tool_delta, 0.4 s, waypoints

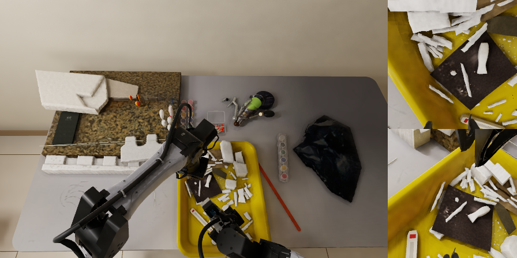R 72 740 126, -43 55 72, 76 -22 61, 0. L 12 737 242, 11 99 4, 94 -9 -33, 26. Camera 855, 2 88 48, 100 -2 0

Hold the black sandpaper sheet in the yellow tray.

R507503492498503503500 L505502483498504500501
